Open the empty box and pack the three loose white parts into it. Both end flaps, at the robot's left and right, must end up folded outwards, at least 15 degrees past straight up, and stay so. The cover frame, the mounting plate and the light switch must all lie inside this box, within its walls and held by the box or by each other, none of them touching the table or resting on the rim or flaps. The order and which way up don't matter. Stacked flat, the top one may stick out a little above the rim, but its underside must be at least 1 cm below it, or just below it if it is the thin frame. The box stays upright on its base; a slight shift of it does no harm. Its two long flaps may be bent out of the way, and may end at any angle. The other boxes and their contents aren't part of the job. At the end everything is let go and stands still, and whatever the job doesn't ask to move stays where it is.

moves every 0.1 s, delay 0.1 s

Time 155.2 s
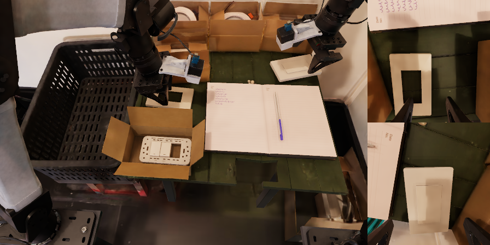C557 R573626373483598503480493598094 L485628345525597495483499401046

R497518502 L502519504
R498518501 L502518505
R498515501 L502513505
R498515501 L502511505
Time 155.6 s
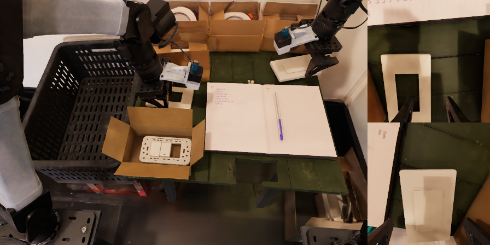C557 R573629373483598504480493598094 L485632345525597494483499401046

R498515501 L502511504
R498516501 L501513503
R498517500 L500514502
R498515500 L501512503
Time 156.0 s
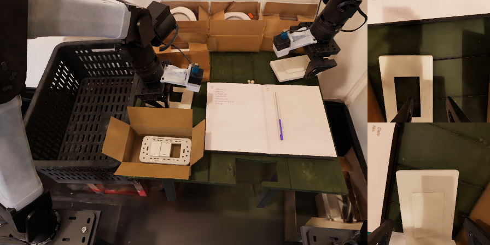C557 R573631374483598504480492598094 L485635345525597495483499401046

R498512500 L501509503
R498510500 L501506503
R498508500 L500505502
R498508499 L500505502
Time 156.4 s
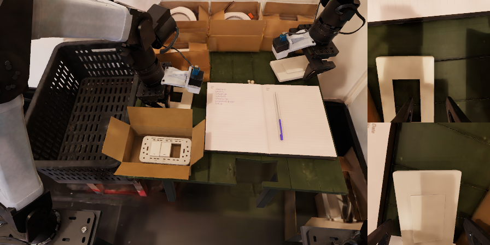C557 R573632374483598504480492598094 L485636346525597495483500401046

R498508499 L500504502
R498508499 L500504502
R498508499 L500504502
R498508499 L500504502
R498508499 L500504502
R498507499 L500504502
R498505499 L500502502
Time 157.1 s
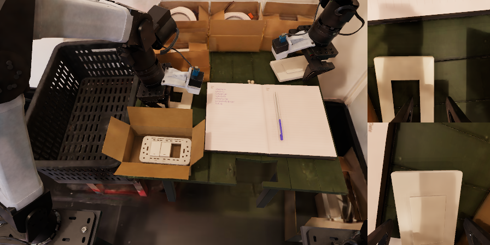C557 R573634374483598504480493598094 L485637346525597495483499401046

R498503500
R498502499
R498502499
R498502499
R498502500
R499501500
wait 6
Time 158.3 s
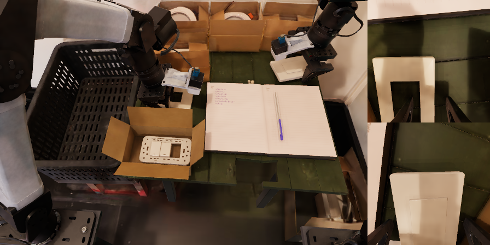C557 R573634374483598504481493598094 L485637346525597495483499402046

hold
hold
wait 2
R500501499499500500470 L500500501500500500463
R500501499500500500470 L500500501500500500463
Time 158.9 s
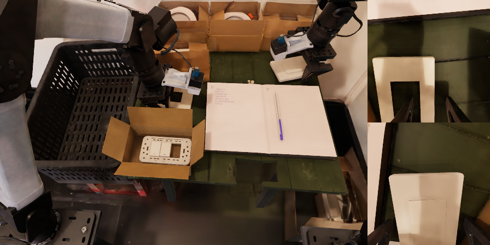C557 R573634374483598504481493598081 L485637346525597495483499402027

R500500499500500500484 L501499501500500500481
R500500500500500500493 L501499500500500500494
R500492500500500500493 L500491499500500500494
R500484500500500500493 L500484497500500500494
R500465500 L499465493
